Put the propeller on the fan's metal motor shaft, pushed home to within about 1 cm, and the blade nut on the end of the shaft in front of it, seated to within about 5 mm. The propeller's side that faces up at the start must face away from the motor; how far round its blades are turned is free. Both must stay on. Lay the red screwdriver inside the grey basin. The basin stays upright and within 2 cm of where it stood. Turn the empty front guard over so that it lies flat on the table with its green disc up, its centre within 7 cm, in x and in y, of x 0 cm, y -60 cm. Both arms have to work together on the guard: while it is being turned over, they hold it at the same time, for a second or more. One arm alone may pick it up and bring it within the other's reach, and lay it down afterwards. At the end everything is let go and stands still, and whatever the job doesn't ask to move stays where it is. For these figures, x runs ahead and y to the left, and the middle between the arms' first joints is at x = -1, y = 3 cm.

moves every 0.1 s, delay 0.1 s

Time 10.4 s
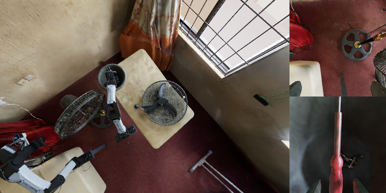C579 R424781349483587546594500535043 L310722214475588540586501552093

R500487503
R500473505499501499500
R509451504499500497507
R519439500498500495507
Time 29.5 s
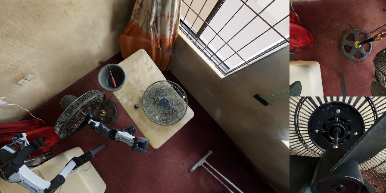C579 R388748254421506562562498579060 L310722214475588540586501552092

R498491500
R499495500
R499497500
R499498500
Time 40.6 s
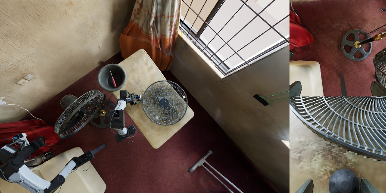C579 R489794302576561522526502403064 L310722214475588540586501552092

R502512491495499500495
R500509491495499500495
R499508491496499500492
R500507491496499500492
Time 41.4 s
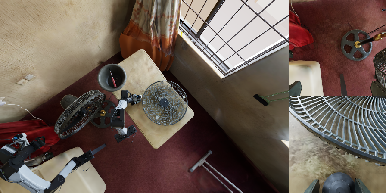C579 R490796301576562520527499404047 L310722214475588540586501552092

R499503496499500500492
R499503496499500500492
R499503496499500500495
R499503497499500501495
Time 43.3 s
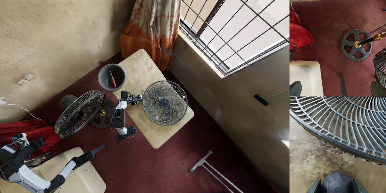C579 R490796300576562520526499404043 L310722214475588540586501552092

R484476499501483500500
R472462505502472498500
R460449510504460493500
R452440516507452489500
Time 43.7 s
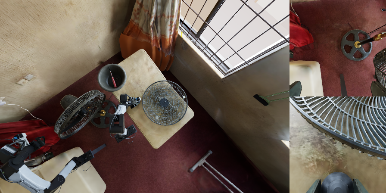C579 R485793295569565532542500409043 L310722214475588540586501552092

R450442512507449484500
R449446509506448481500
R448450506508448478500
R446451504511448476500
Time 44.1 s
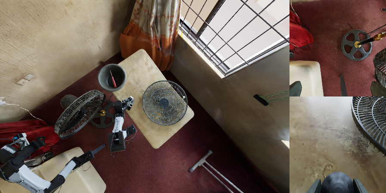C579 R470779297548553569581503441043 L310722214475588540586501552092

R444454501513449475500
R442456499515450474500
R440457495518451473500
R439458492521451473500
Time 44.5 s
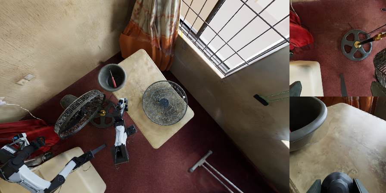C579 R454769295515537592599490488043 L310722214475588540586501552092

R438459487523451473500
R437459483525452473500
R438459479528452473500
R440459475530453474500
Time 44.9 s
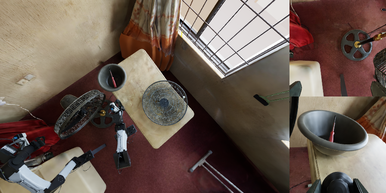C579 R437762291474521594589467531043 L310722214475588540586501552092

R441464470532453475500
R445466466534455476500
R449469462535455478500
R452474459536456478500
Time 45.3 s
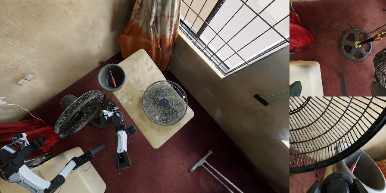C579 R421755283439508579562442553043 L310722214475588540586501552092

R456476456539457481500
R459473454543457484500
R463474451545457488500
R465474450548457491500
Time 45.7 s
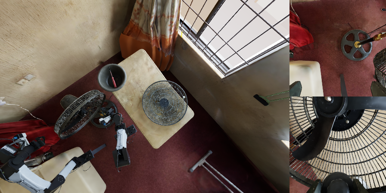C579 R408754270412505547524419554043 L310722214475588540586501552092

R466473452550458496500
R467474456551459500500
R467474469547464503500
R466472481544469507500
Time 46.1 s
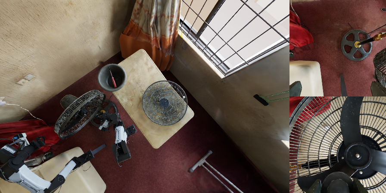C579 R396753253400503499497402522043 L310722214475588540586501552092

R472470496535480508500
R478471506526490508500
R486474508518497507500
R490479507513499506500
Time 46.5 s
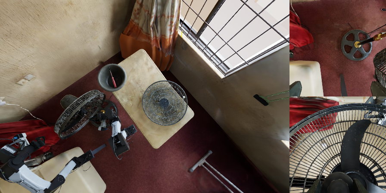C579 R389750250403503478498400499043 L310722214475588540586501552092

R493480507511500505500
R493481507510500504500
R494480507510500504500
R494479507511500505500
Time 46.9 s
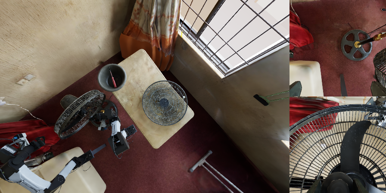C579 R388750250403503477498400497043 L310722214475588540586501552092

R495483505508501504500
R497490502505501503500
R498494502503501502500
R499496503
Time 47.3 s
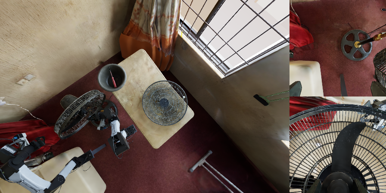C579 R387746251403501476502401488043 L310722214475588540586501552092

R499498502
hold
hold
hold
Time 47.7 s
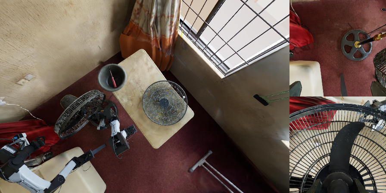C579 R387745251403500476503401487043 L310722214475588540586501552092

hold
hold
hold
hold
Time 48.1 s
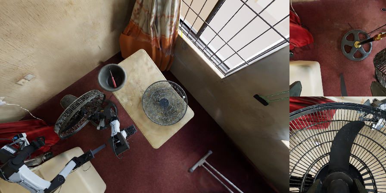C579 R387745251403500477503401487043 L310722214475588540586501552092

R496500502
R493499504
R489499507501501501500
R488500509
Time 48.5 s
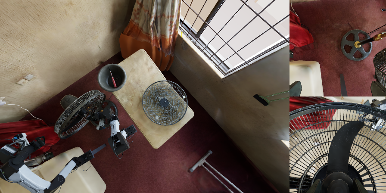C579 R385744251403500476504401486043 L310722214475588540586501552092

R490502509
R493502508
R496502505
R498502503
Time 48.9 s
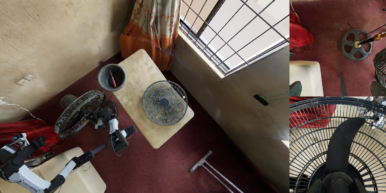C579 R382744253403499477504401486043 L310722214475588540586501552092

R499503502
R499503502
R499503502
R499502502
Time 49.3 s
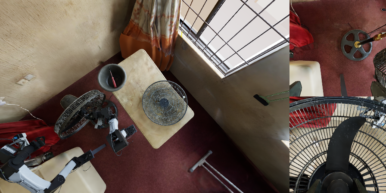C579 R382744254403499477504401486043 L310722214475588540586501552092

hold
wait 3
R499500501
R498500502
R497499503
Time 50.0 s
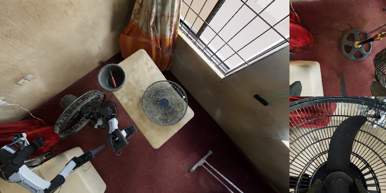C579 R382744254403500477503401487043 L310722214475588540586501552092

R497499503
R496499503
R496500502
R496500502
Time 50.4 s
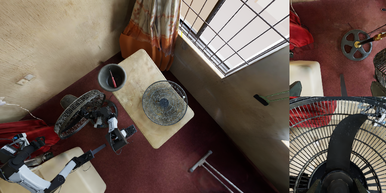C579 R381744255403500477503401487043 L310722214475588540586501552092

R497500503
R498500502
hold
hold
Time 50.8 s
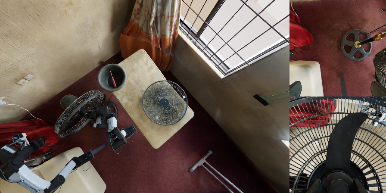C579 R380744256403500477504401486043 L310722214475588540586501552092

hold
R498500502
R497500503
R496500504
R495500504
R496500503
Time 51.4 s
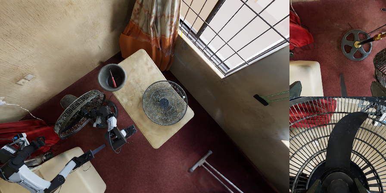C579 R379744256403500477504401487043 L310722214475588540586501552092

R497500503
R497500504
R498500504
R498500504
R498500504
R498500504
R498500504
R498500505
R498500505
R499500505
R499500505500503500500
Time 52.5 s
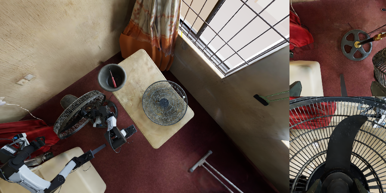C579 R379744256403500475504401486043 L310722214475588540586501552092

R499500505500503500500
R499500505500503500528
R499500505500503500528
R501500502500501500515
R503501496
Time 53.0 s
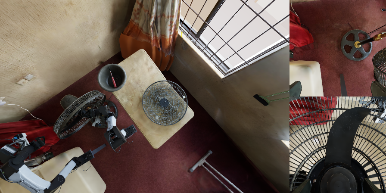C579 R378743258402500480503401486069 L310722214475588540586501552092

R509504487500496500500 L508487502505503500500
R515506481500496500500 L517474504510507501500
R530510476498499499500 L534448508519513502500
R542512473496501498500 L548427510527519503500
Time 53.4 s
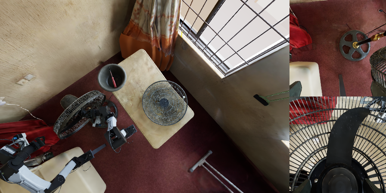C579 R378744258402499480503401486069 L311721214476588541586499551092

R553513484489508498500 L563419512532525503500
R558514494483513497500 L572422513532530502500
R563515506473520498494 L582436512530534499500
R566513512470524500494 L588446512527537498500
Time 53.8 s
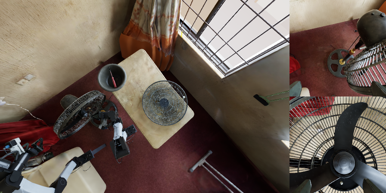C579 R394747256400500494500400493069 L326698217483570569594491532092

R567514516465527504495 L591457508524539497500
R565513516465528508500 L590464504520538495500
R563514513465528513500 L586476497515536495500
R561513511467529516500 L581487494511534495500
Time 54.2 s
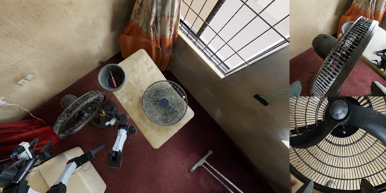C579 R421748268408501539509403524064 L358680221521545587598490482092

R559515508468530520495 L576495488508531495500
R558514506471531522495 L572498482507529496500
R559514503475532523500 L567502475507526497500
R560512502479533523500 L563505472507524498500
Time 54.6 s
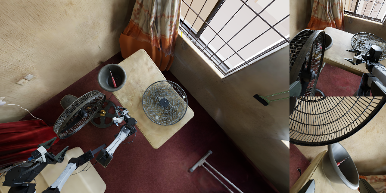C579 R441752273429503570538418543059 L382677218553533578584491446092

R563508500483535521500 L559510469507522498500
R565506499483537522500 L557513468507520498500
R567505496484538522495 L556518466507518499500
R569506493484539522495 L556520466507517499500
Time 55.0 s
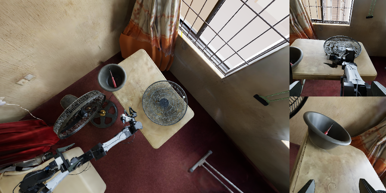C579 R463757274462509592575444536059 L406678206579523557560496420092

R570508487484540524495 L555524466507514499500
R571511482484541525500 L555527465508513500500
R572511476484542524500 L554532464508510501500
R572512472484543525500 L555535465509508501500
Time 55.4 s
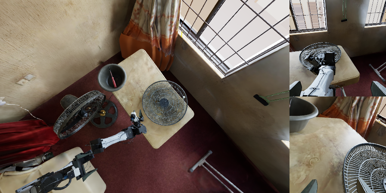C579 R486760270501523597595470506053 L428683191592514536537501407092

R571512467484544525500 L557544469510505502500
R571513462484545525500 L559551473510503503500
R570514457484546524495 L557557481511502504500
R569514454485547523495 L556559487511502503500
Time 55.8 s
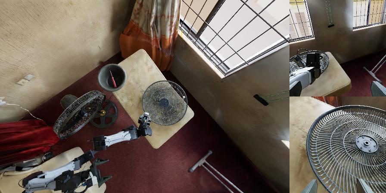C579 R511765260536549579592496461052 L451695176597506524523510403092

R567515451485548523495 L555562497511503502500
R567514449485549522500 L556565502511505502500
R568514449486550520500 L559568509511506503500
R567516449486551517500 L563568514511508503500
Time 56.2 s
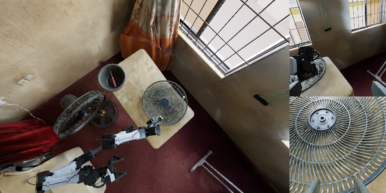C579 R532771247549574547564506424047 L471711175598499521521518404092

R562515459489543511494 L567555517509507504500
R557513469492535506494 L571538514508506504500
R539508483497522501500 L558503506506505500500
R526503493500512497500 L542483503504503497500
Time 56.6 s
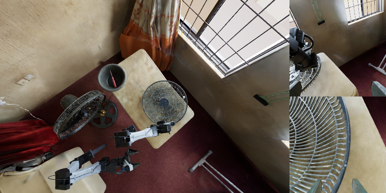C579 R552777236550585516529500404042 L493732180599505516514526404092

R513498498502506497500 L521481501503501497500
R508496500502503498500 L511489501502501498500
R505496500 L506499500
R504497501 L505501500
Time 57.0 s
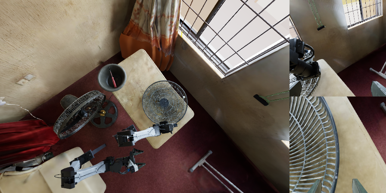C579 R556778235553584511521499402042 L500728181599501515514527405092

R503498501 L505500500
R503498501 L504499500
R502499502 L503499500
R502499502 L502500500
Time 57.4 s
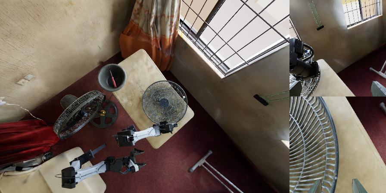C579 R556778234553584510521499402042 L501728181599501514513527405092

R501499502
hold
R500499502
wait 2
R503504502
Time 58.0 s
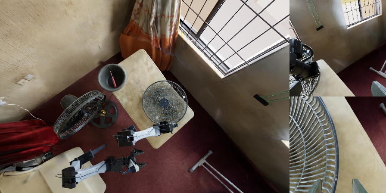C579 R556778235554584511520499402042 L501728181599501514513528405092

R507508502
R512517503
R515523503
R516525503
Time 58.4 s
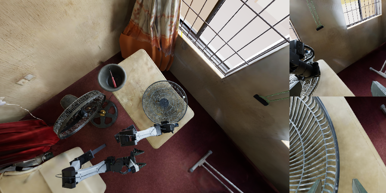C579 R560781236555583511521500402042 L501728181599501514513528405092

R515524503
R511518502
R508512502
R503506501
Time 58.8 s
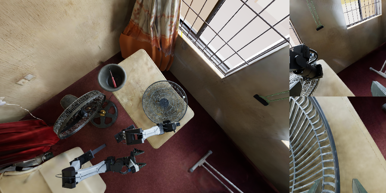C579 R565788236554583511521500402042 L501728181599501514513528405092

R502502501
hold
hold
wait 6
R500501500500500500460
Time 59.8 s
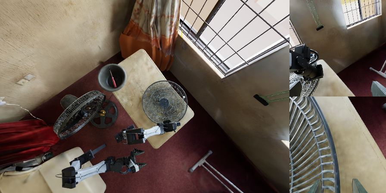C579 R566789237554584511521500402042 L501728181599501514513528405092

R500501500500500500460
R500501500500500500483
R499502498499500500495
R499502498499500500495
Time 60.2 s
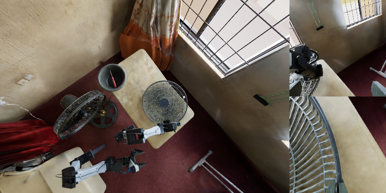C579 R566789237554583512521501402006 L501728181599501514513528405092

R499503498499500500495
R499495498
R498488499
R498470499
R499451498498499499495
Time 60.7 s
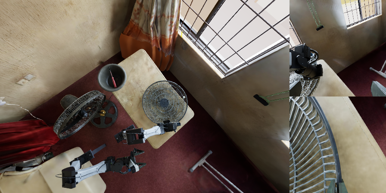C579 R566788237553584513520502402006 L501728181599501514513528405092

R501433494496498495495
R504421491493498491496
R506413485489496486496 L501499501
R507405482488495482496 L502500501
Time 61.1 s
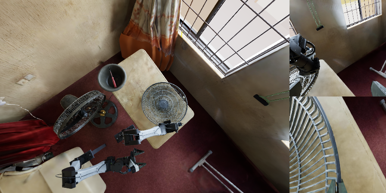C579 R563776234548587506522495403005 L501728181599501514513528405092

R507399478486494479496
R505397475485494478496 L502502500
R503398471484494478496 L502501500
R500400470483494479496
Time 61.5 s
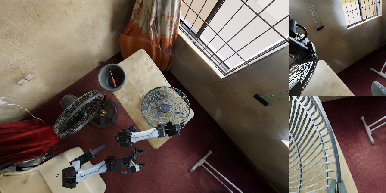C579 R565753228560580495527474407005 L502728181599501514513528405092

R498400469482494479496 L502501500
R497400469481494479496 L502502500
R495399469481494479496 L502503500
R492399469480494479496 L502503500
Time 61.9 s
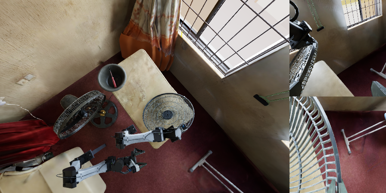C579 R567730219572568485529452417005 L502727181599501514513528405092

R490399469480494480496 L502502500
R487399468480494480496 L502502500
R486401469480494480496 L502502499
R485404471480494480496 L502502500
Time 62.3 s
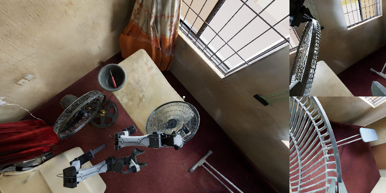C579 R568708210581555479526434430005 L503727181599501514513528405092

R485415478482494483496 L502503500
R487427483485493486496 L501502499
R490447490489494489496 L501503499
R493464494493495492496 L501502499
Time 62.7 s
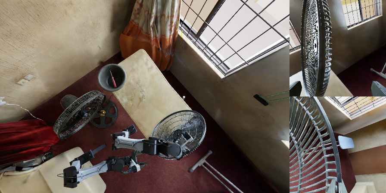C579 R566682200590535473516417447005 L503727181599501514513528405092

R494476500496496494496 L501502499
R494478501499497494496
R492478501500498494496
R491477501501499493496
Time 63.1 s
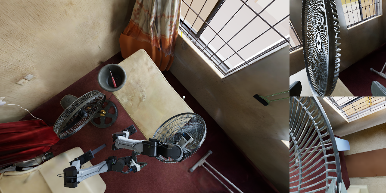C579 R567680199591533474518414452005 L503728181599501514513528405092

R491478500501499493496
R491479500502499494496
R491480500501499494496
R492484501501500495496
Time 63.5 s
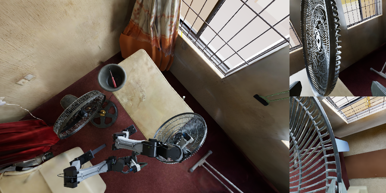C579 R567678199592531475516413453005 L504728181599501514513528405092

R494492501
R494493501
R494494501
R495495501
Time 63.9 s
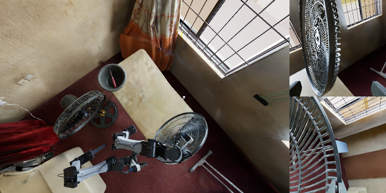C579 R566676199592529475515413452005 L504728181599501514513528405092

R497497501
hold
R502503500
R502503500
